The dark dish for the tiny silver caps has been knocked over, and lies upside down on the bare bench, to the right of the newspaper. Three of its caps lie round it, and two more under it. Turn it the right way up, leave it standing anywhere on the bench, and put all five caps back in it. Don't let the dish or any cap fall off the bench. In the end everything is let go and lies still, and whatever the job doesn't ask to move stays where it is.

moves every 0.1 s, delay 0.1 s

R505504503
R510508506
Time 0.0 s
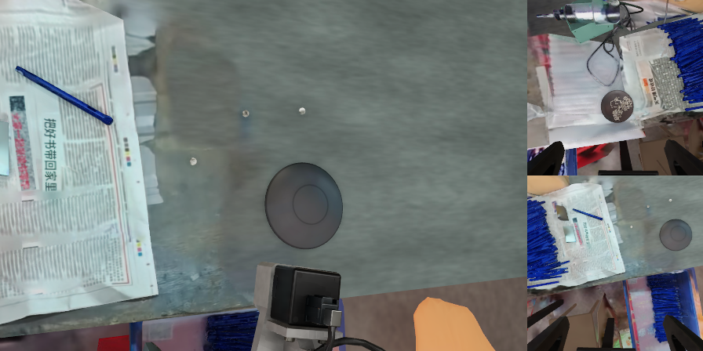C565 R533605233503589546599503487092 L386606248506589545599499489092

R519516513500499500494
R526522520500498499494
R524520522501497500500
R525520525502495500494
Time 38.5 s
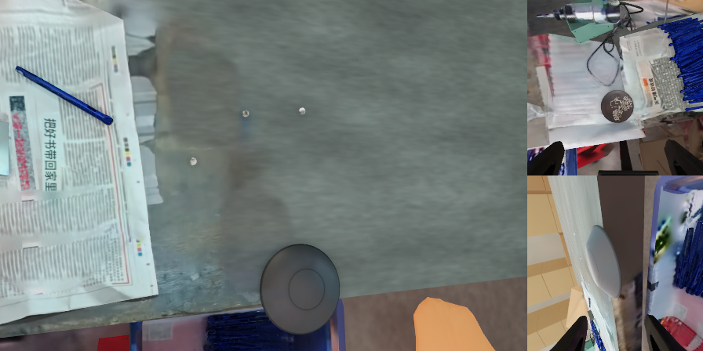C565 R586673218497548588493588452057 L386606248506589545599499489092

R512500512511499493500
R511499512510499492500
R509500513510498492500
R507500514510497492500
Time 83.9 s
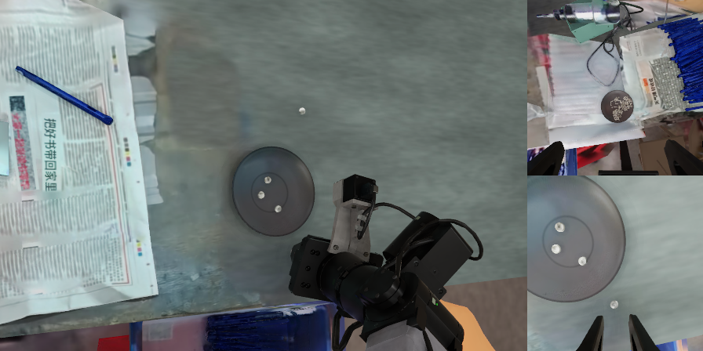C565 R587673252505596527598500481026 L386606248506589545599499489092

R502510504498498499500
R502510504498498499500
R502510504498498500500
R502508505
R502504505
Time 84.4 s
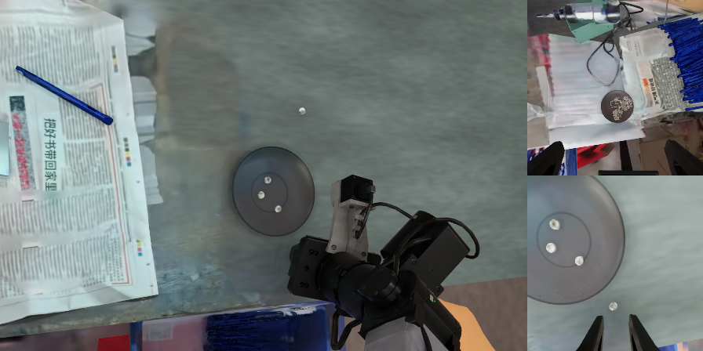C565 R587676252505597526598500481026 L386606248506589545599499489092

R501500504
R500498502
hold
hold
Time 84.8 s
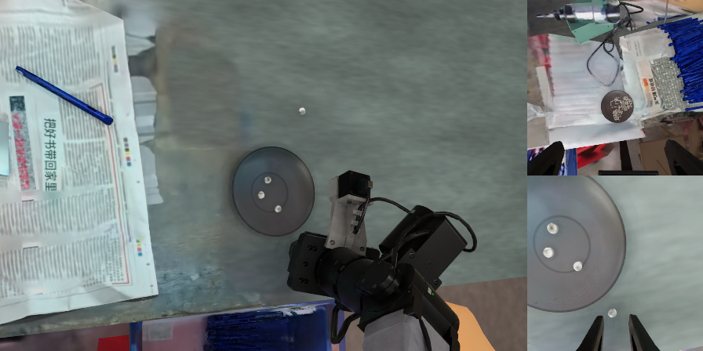C565 R587676253505596526598499483026 L386606248506589545599499489092

hold
R499503500
R498506500499499501500
R497509501
R497509501
R498510501498500501500
R499510500498500501500
R500510500
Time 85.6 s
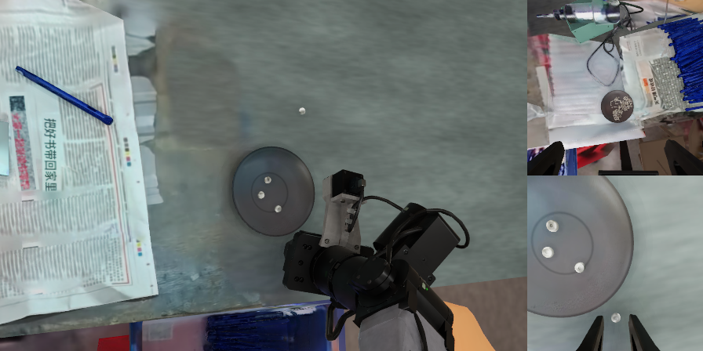C565 R586678253504597524599500484026 L386606248506589545599499489092

R500506500
R500504500
R500504500
R500504500
R500504500
R500504500
R499504499
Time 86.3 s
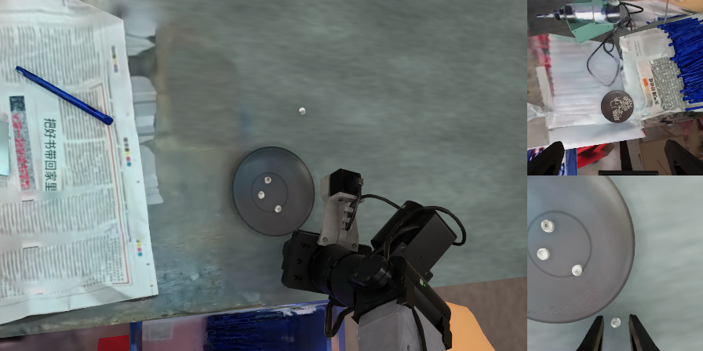C565 R587679253504597524599500484026 L386606248506589545599499489092

R499504499
R499504499
R499504499
R499504499
R499504499
R499504499
R499503499500500501474
R499502499500500501474
R497503498499500502492
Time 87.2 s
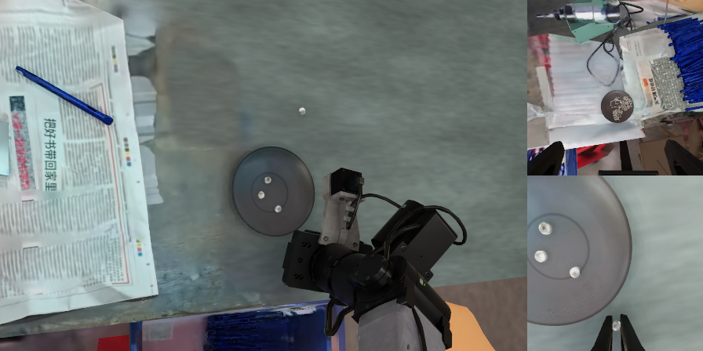C565 R587679253504597524599500484009 L386606248506589545599499489092

R498503498499500502493
R498503498499500502493
R498502498499500502493
R498502498
R498501498
R498493498501500500493
R498486499502500499493
R498474499504500497493
R498462498506500495493
R498463498506500495493
R499463500506500496493
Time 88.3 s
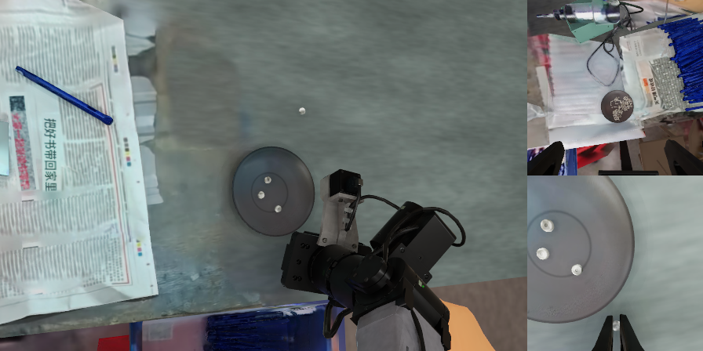C565 R586678252504597524599500484008 L386606248506589545599499489092

R502466503506500495493
R502468503506500496493
R502469503506500496493
R502469503506500496493
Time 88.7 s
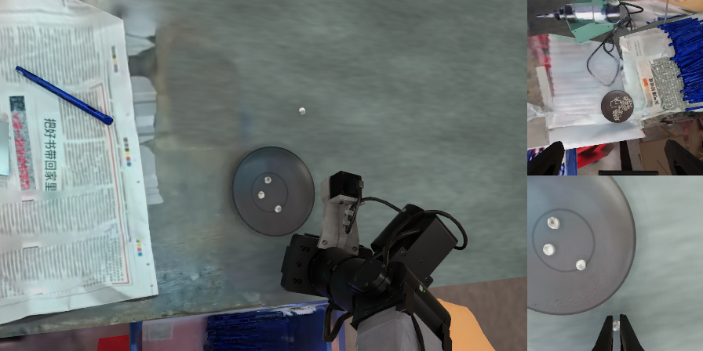C565 R586677252505597525599499484008 L386606248506589545599499489092

R502471503505500496493
R501477502504500497493
R500487500
R498497499
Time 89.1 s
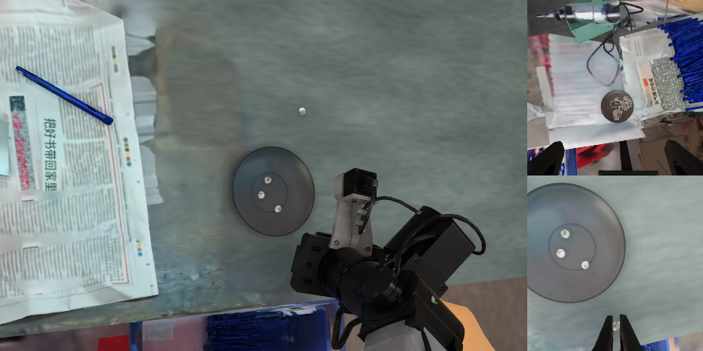C565 R587669253509595530599495484008 L386606248506589545599499489092

R498502498
R498502498
R499502499
hold
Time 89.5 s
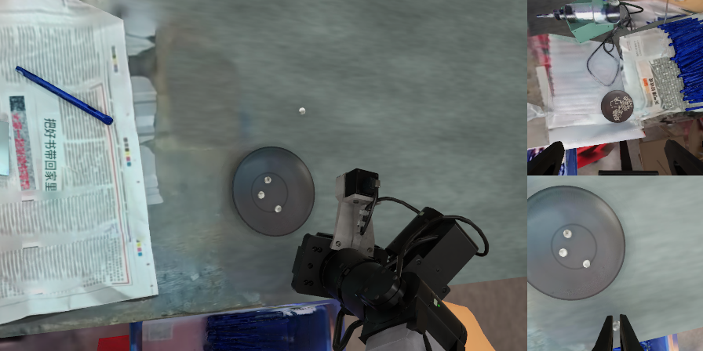C565 R587669253509595529599496484008 L386606248506589545599499489092

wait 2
R495501506500502501493
R490501512501504502493
R482503524501507503493
R476505533501511503493
R480505531501511503493
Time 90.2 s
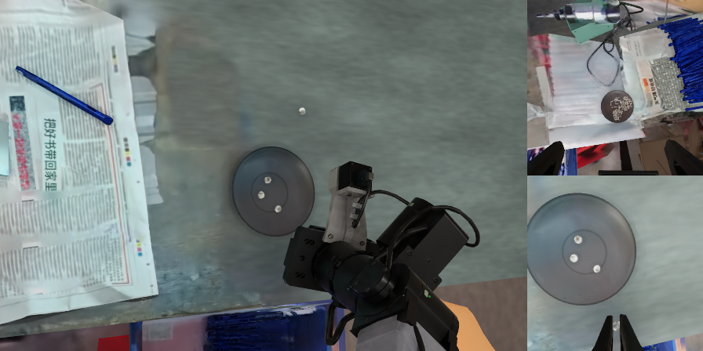C565 R581669257507595529598499481008 L386606248506589545599499489092

R487513532499513502493
R493522531497514501493
R497526526496513500493
R499525519495510500493
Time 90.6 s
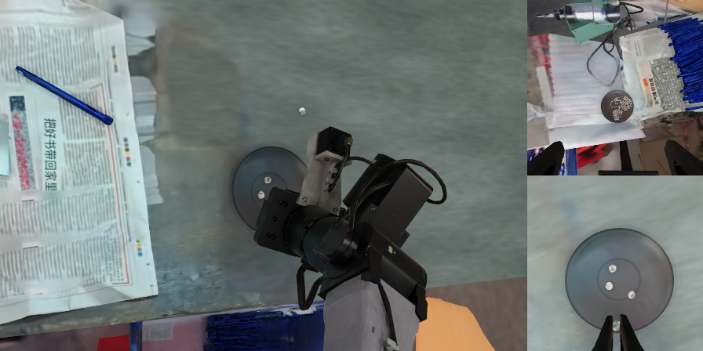C565 R573673267505596529596503473008 L386606248506589545599499489092

R505516512497508498493
R510509508498506497493
R510506505498505497519
R509505505498503497519
